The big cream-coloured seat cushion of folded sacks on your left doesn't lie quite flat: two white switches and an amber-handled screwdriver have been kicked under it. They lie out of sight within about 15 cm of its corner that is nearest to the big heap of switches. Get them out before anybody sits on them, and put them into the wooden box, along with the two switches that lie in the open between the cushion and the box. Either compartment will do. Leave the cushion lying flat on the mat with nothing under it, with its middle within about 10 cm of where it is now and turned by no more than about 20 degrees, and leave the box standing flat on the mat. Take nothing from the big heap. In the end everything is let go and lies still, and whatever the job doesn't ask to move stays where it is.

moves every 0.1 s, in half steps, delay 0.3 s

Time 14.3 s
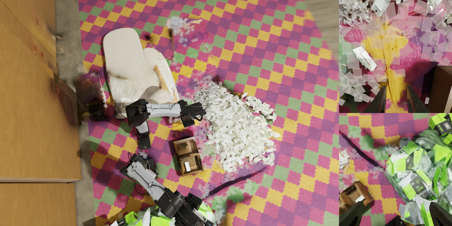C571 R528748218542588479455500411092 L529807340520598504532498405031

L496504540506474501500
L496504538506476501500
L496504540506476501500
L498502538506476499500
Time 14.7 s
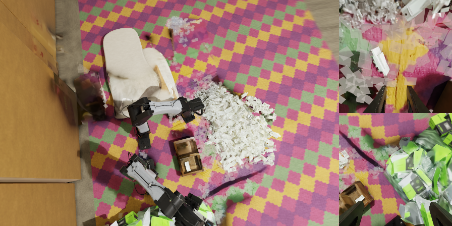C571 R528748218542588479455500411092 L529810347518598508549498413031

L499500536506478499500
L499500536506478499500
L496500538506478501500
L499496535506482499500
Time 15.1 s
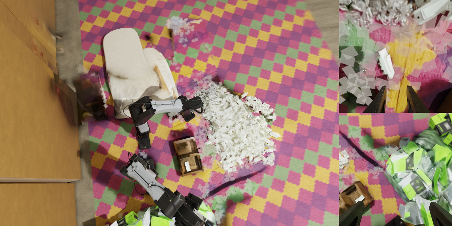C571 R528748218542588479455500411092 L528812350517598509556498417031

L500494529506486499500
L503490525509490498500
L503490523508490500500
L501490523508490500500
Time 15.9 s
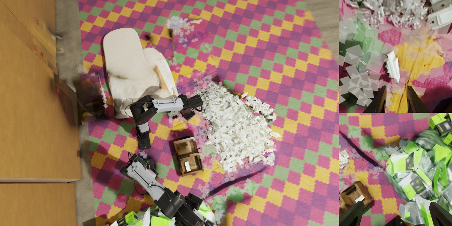C571 R528748218542588479455500411092 L528813353515598510562499421031

L507492506
L504494503
L502496500
hold
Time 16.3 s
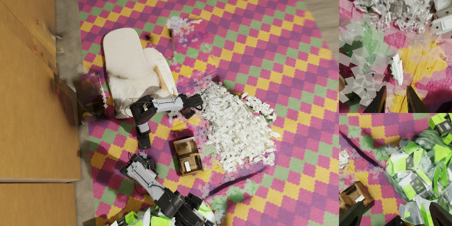C571 R528748218542588479455500411092 L528812355515598513564500423031

hold
L504516501500494500522
L507530504500490500522
L504542503500486502511
L493550496497486505500
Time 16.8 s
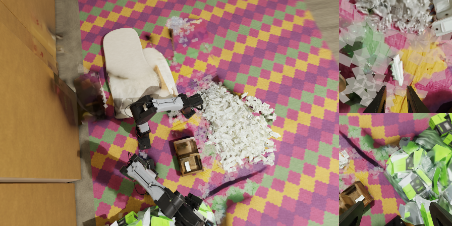C571 R528748218542588479455500411092 L529812355516598514564500423041

L485550493496488507500
L480550490496490511500
L476550487496492511500
L476548489496494511500
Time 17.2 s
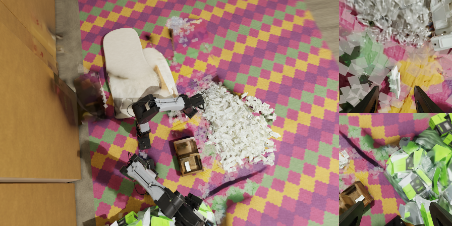C571 R528748218542588479455500411092 L533815358520597516569498428051

L476546489496494511500
L476548489496494511500
L476542487496496511500
L474536487496498511500
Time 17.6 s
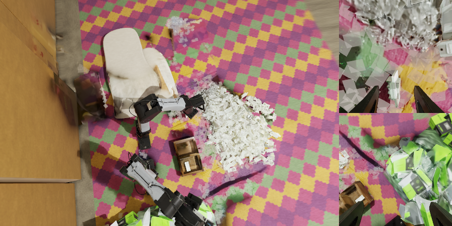C571 R528748218542588479455500411092 L533818358519597517572498431051

L474530487496500511500
L474530487496500509500
L475528485496500509500
L475528485496500509500
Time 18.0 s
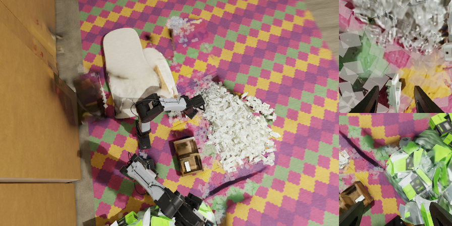C571 R528748218542588479455500411092 L533820358518597517574498432051

L480522488496500509500
L487514491499502506500
L493508494
L497502495
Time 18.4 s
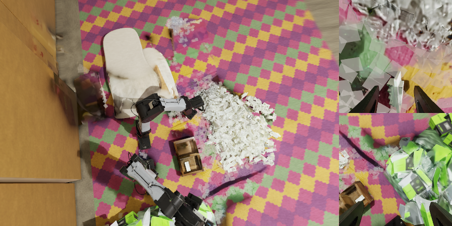C571 R528748218542588479455500411092 L531822358515598516574499433051

hold
hold
hold
hold
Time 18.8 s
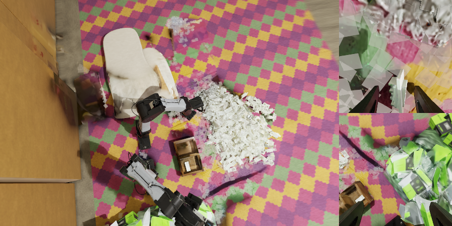C571 R528748218542588479455500411092 L530823357513598515574500433051

hold
L502498500500500500460
L502498500500500500460
L502498500500500500470
L502498500500500500480
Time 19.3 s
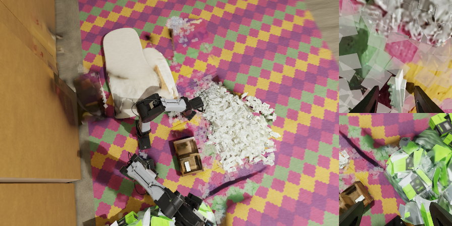C571 R528748218542588479455500411092 L530823357513598515574501432041

L502498500500500500480
L502498502500500500480
L502458498
L503418496500502498490
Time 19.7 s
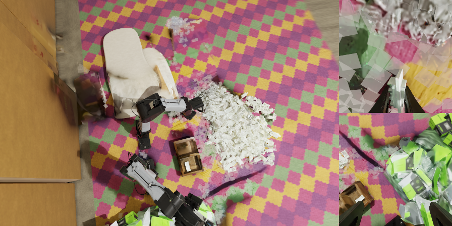C571 R528748218542588479455500411092 L530823357513598515574501432022

L518394481502518492490
L537382471506534483490
L534404454504546482490
L528428444503552486490
L523446439500554490490
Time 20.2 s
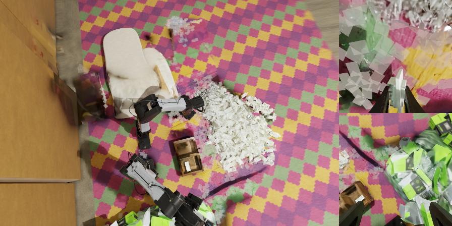C571 R528748218542588479455500411092 L528813353510599513569503428022

L523454437498554489490
L523460437498554489490
L521464437498554489490
L521468435496554489490
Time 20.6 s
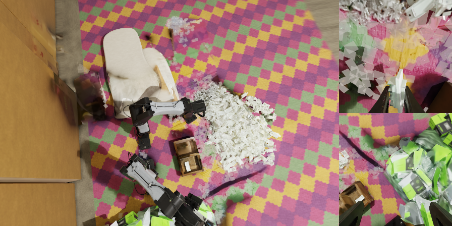C571 R528748218542588479455500411092 L529806345513598512551503414022

L519472435496554489490
L518474434496556491490
L516476432496556491490
L514478431496556491490
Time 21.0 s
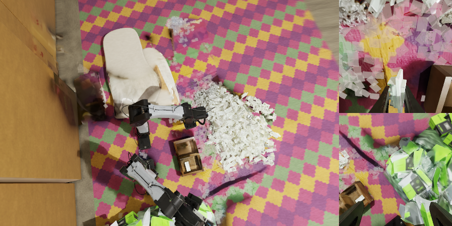C571 R528748218542588479455500411092 L530805335516598507526503403022

L514478431494556491490
L514478431493554493490
L514478431493554493490
L518478430494556491490
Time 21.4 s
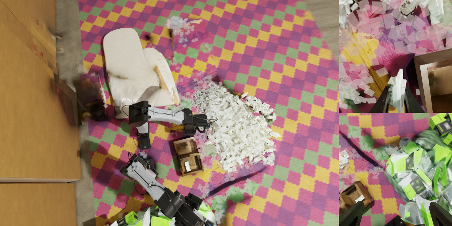C571 R528748218542588479455500411092 L531804323517598501495502400022

L517480428493556493490
L515484427493556494490
L517486428493554496490
L514488429495554497490
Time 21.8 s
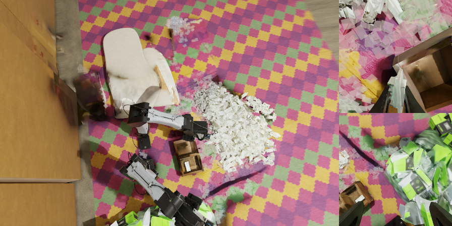C571 R528748218542588479455500411092 L531803315518598497471502404022

L515488427495556497490
L513486427493556496490
L513486427493556496490
L513486427492556498490
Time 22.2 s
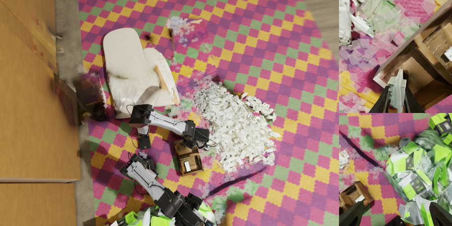C571 R528748218542588479455500411092 L533803303516598491443502418022

L513488425492556498490
L513490425492556498490
L511488425492556498490
L509494424490556498490
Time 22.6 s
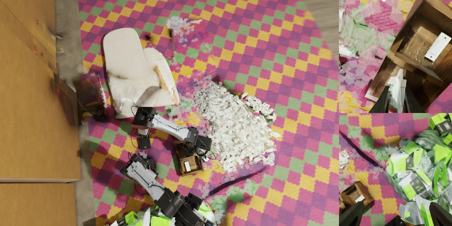C571 R528748218542588479455500411092 L534803293512598487423501436022

L509500424490556498490
L508526438490546498490
L508544453492534498490
L506538471492522498490
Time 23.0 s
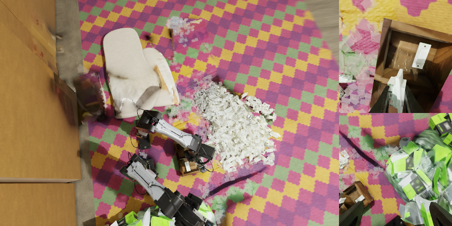C571 R528748218542588479455500411092 L534804284508598484410501457022

L493544484493514503490
L490544490495510505490
L489546492494506507490
L489542494494504507490
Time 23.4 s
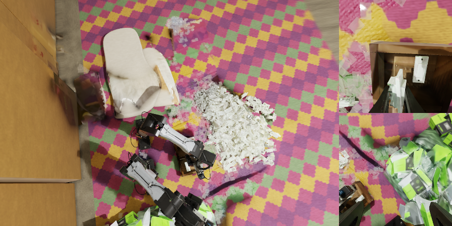C571 R528748218542588479455500411092 L537810278508598482404503472022

L487536493495504505490
L489530492493504505490
L489526492495504505490
L489526492495504505490
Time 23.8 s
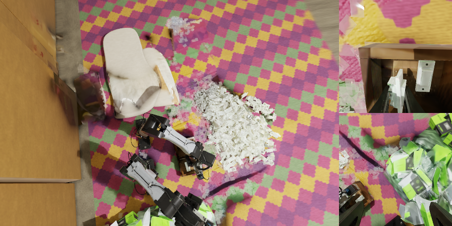C571 R528748218542588479455500411092 L536815278507598482404502473022

L489526492495504505490
L489526494495504505490
L489520494495504505490
L489514494495504505490
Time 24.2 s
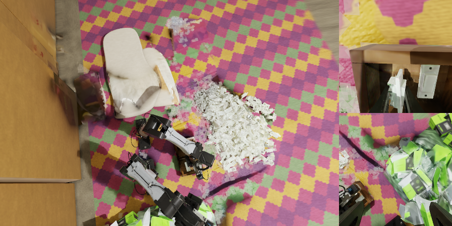C571 R528748218542588479455500411092 L536818278507598482404502473022

L491510492493504503490
L491508492493504503490
L491508492493502505490
L491508492493502505490
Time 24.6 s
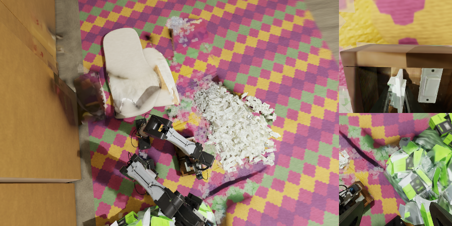C571 R528748218542588479455500411092 L536820278507598482404502473022

L493506494495502503490
L495506497
L498502498
L500502500
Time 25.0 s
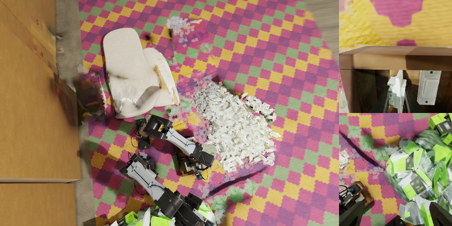C571 R528748218542588479455500411092 L536820278506598480403500474022

hold
hold
hold
L500500502500500500514
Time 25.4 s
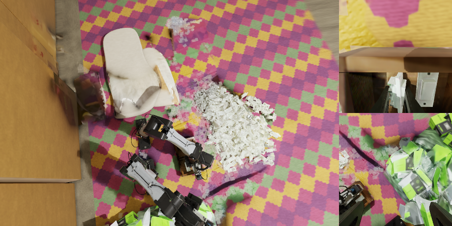C571 R528748218542588479455500411092 L535821277505598479403499475022

L500500502500500500508
L500500500500500500506
hold
hold
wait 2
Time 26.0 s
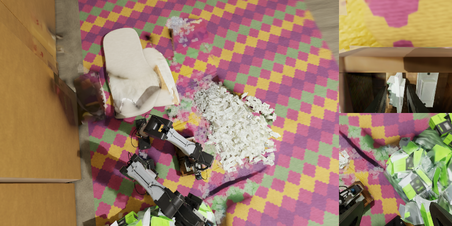C571 R528748218542588479455500411092 L535821277505598479403499475030

L509486498498500498500
L518472493497500495500
L520444492497500493500
L523418488496500491500
L520392502500492488500
L512372519506486483500
L504390542513476476500
L500420561520466471500
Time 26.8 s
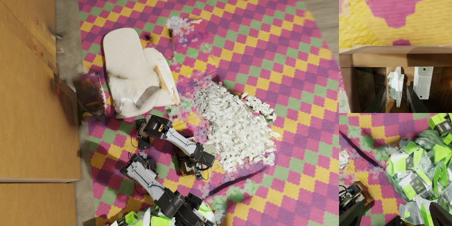C571 R528748218542588479455500411092 L534816278501598481403496475030

L486454579528458475500
L469480594534454482500
L468488598536452483500
L468484598537452481500
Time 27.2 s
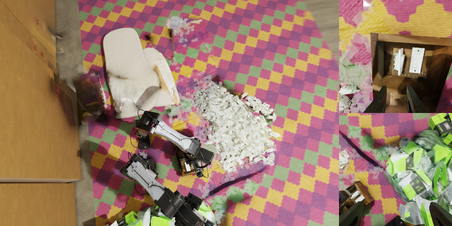C571 R528748218542588479455500411092 L533803284513598488407508464030

L470480598537452479500
L470478598537452479500
L470478598537452477500
L470480598537452477500
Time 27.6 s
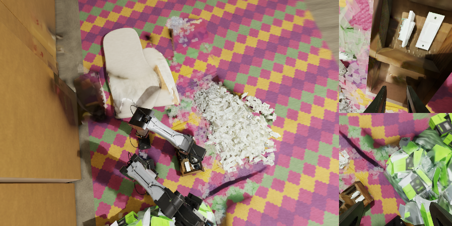C571 R528748218542588479455500411092 L526804297517598508417519448030

L469478600537452477500
L469478600538452475500
L469478602538452475500
L469476602538452473500
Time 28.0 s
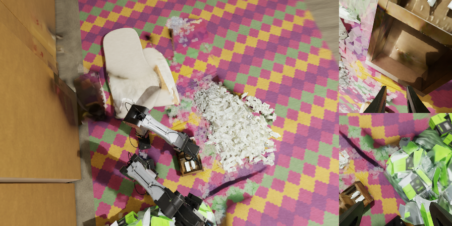C571 R528748218542588479455500411092 L520804308519595526428531438030

L469476602538454473500
L469476600538454473500
L467478600540454473500
L465480599540456473500
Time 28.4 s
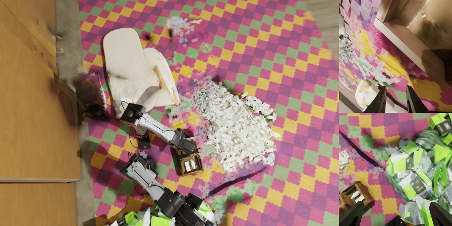C571 R528748218542588479455500411092 L513804323517586548446548431030

L465482599540456473500
L466482597540458473500
L468482596542458474500
L469484592542460474500
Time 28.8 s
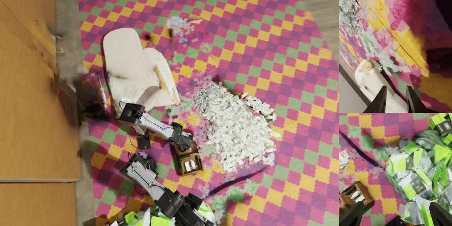C571 R528748218542588479455500411092 L506805337509576564465563431030

L482482566533474476500
L484484560532478482500
L484486558530478484500
L480488559529478486500
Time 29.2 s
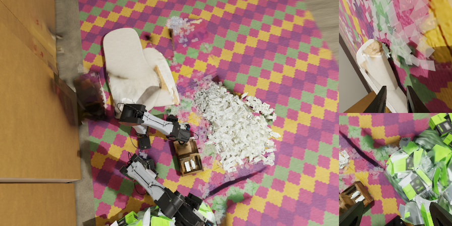C571 R528748218542588479455500411092 L500806348500566575482574435030

L481488551529480488500
L485486544527484489500
L488484538524486491500
L491482533520490490500
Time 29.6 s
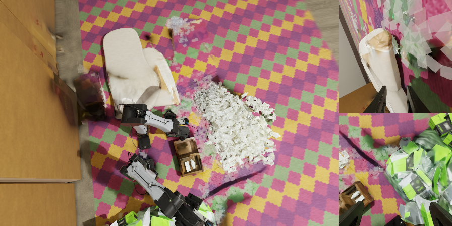C571 R528748218542588479455500411092 L497807356495559581494581441030

L492484531520490492500
L492484529520492494500
L492484529520492494500
L492484527518492493500
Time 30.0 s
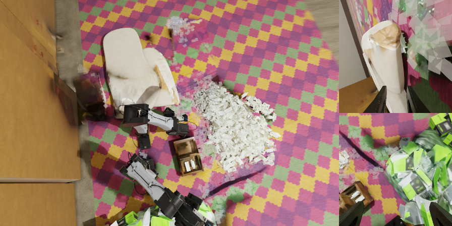C571 R528748218542588479455500411092 L495808361490553584501585447030

L494484521515494495500
L495484515515496497500
L498484512513498498500
L498484512513498498500
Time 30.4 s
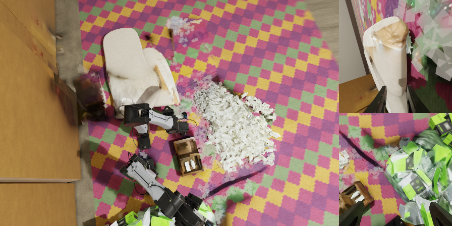C571 R528748218542588479455500411092 L494808363488551585505586449030

L500484512511498496500
L500484512511498496500
L500486508509498496500
L501490504507500497500
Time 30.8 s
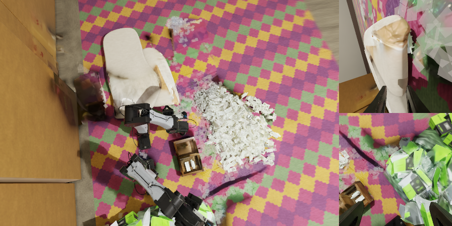C571 R528748218542588479455500411092 L494808363487550586504587450030

L502494502
L500496502
hold
hold
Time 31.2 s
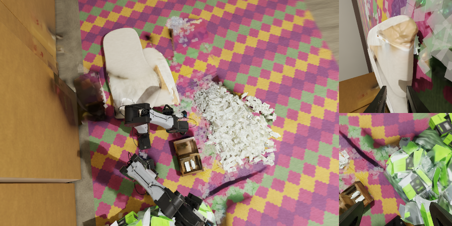C571 R528748218542588479455500411092 L494806365487546588506589454030

hold
hold
hold
hold
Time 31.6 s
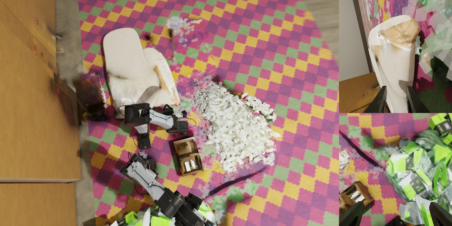C571 R528748218542588479455500411092 L494806365487546588506589455030

hold
hold
L500502498500500500540
L500502498500500500540
L500502498500500500534
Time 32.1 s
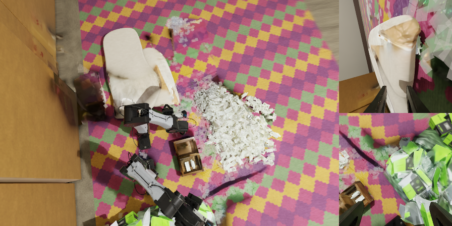C571 R528748218542588479455500411092 L494806365488546588506589455030

L500502498500500500516
L502502498500500500507
L500502500
hold
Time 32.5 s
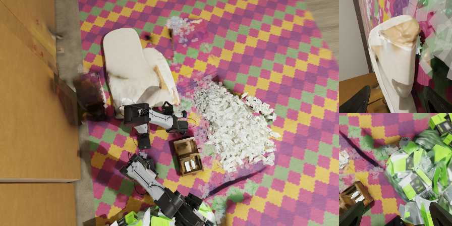C571 R528748218542588479455500411092 L494806365488546588506589455080

hold
L498512522
L494522540
L487516536500502510500
L485508532498506518500
L492506531499506514500
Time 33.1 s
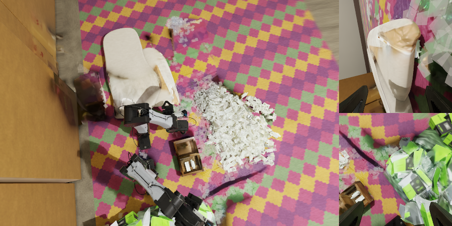C571 R528748218542588479455500411092 L495808367489546588512589455084

L492506531499506514500
L491506525499506516500
L492506519497506514500
L494506517498506512500
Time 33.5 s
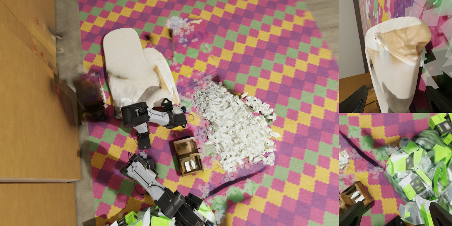C571 R528748218542588479455500411092 L493811373488546588513589456084

L495508515496506509500
L495508515496506509500
L497508514496506507500
L498506510496504507500
